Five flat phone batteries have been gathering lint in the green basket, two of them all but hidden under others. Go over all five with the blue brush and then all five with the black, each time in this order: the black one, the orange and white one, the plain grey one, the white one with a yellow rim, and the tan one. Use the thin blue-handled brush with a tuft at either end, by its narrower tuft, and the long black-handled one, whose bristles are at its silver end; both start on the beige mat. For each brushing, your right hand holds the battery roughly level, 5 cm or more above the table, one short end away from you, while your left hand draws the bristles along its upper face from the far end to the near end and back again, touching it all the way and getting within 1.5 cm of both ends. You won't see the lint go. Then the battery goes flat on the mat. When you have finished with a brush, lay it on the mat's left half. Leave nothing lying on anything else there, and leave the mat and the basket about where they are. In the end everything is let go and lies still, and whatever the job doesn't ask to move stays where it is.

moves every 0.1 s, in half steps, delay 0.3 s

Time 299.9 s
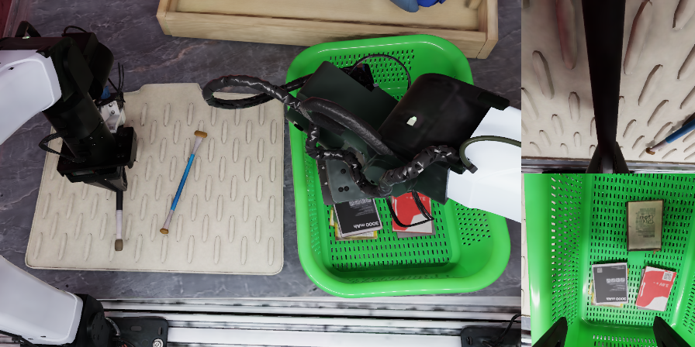C569 R527641300498597526599498514075 L438666306502597475600500506010

L487514511505506504491
L488510509505506504491
L490504507503504502491
L489502505
L490500503
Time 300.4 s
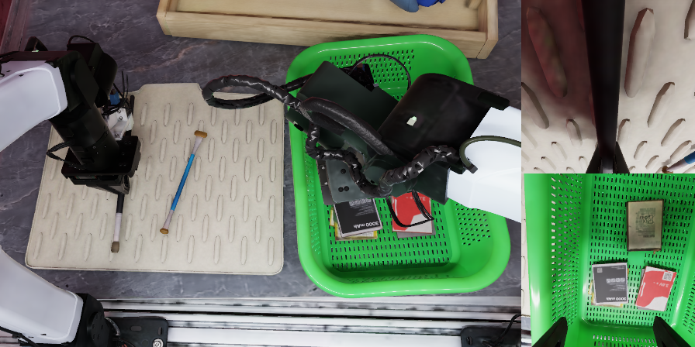C569 R527641300498597526599498514075 L437671307501597477600499498010

L490498503
L490498503
L490498503
L490498503
L490498503
L490498503
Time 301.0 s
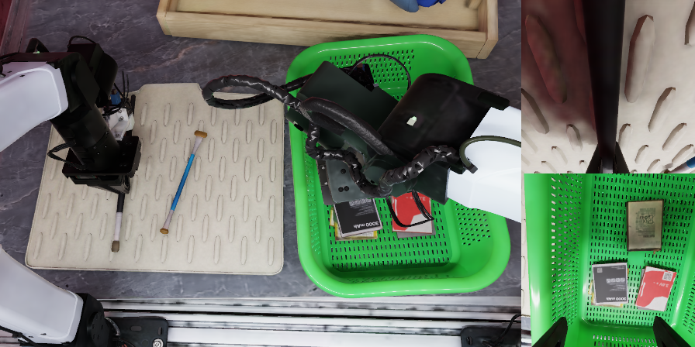C569 R527641300498597526599498514075 L437671308500597478600499497010

L493498502
L493498502
L493498502
L493498502
L495498504
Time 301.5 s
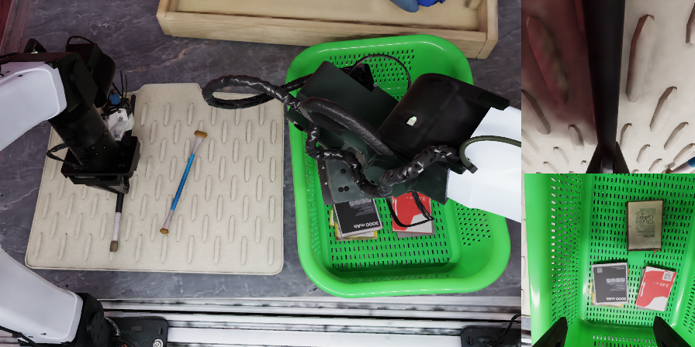C569 R527641300498597526599498514075 L436671308501597478600498496010

L496498502
hold
L509498502
L509498502
R502508491 L509498502501500498521
R503518485500498500500 L509498502501500498521
R508544466500494500500 L509500502501500496517
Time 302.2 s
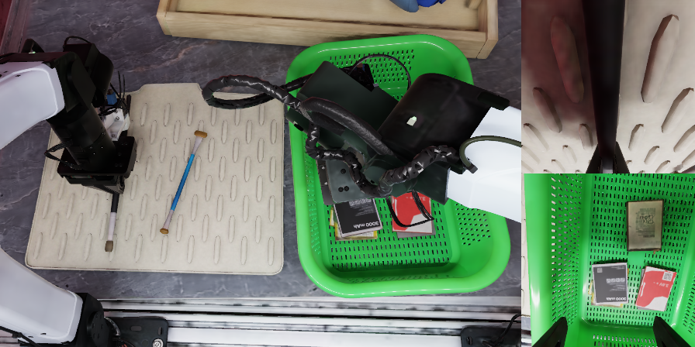C569 R527641300498597526599498514075 L434671308498597478600501496010

R516566447500492500500 L514500501500500493500
R517574446502492501500 L514490501500498493500
R509568457504494505500 L514478501500498493500
R499552482506498509500 L512446501
R494538495506500509500 L507416500
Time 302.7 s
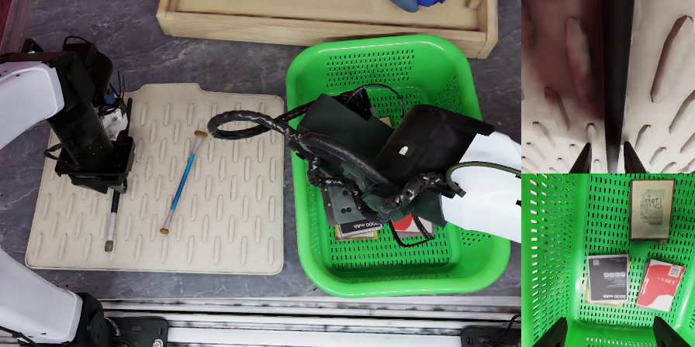C569 R529649294500597523598496518075 L433671308496597478600504496029

R492516504507502508500 L513408499500504500500
R495506504505502506500 L519414491496506502500
L544446490490512503500
R505504496 L562470496490514503500
R509506494 L592494510490520503500
